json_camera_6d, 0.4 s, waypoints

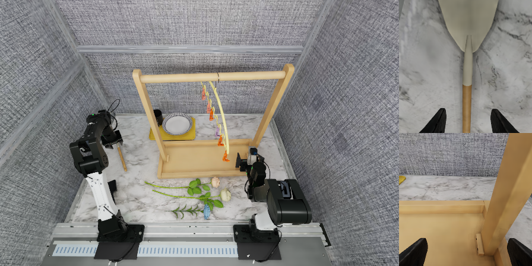R 257 118 916, 1 -61 79, 100 -2 -2, 92. L -497 75 1016, -3 59 81, 87 -38 31, 51. Camera 892, 0 -62 -78
{"right": {"position": [0.257, 0.118, 0.916], "rotation": [-0.027, -0.790, -0.613, 1.000, -0.016, -0.023], "gripper": 0.092}, "left": {"position": [-0.497, 0.075, 1.016], "rotation": [-0.496, -0.712, 0.496, 0.868, -0.385, 0.315], "gripper": 0.051}}

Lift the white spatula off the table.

{"right": {"position": [0.257, 0.118, 0.916], "rotation": [-0.027, -0.790, -0.613, 1.000, -0.016, -0.023], "gripper": 0.092}, "left": {"position": [-0.497, 0.099, 1.041], "rotation": [-0.490, -0.724, 0.486, 0.871, -0.379, 0.312], "gripper": 0.049}}
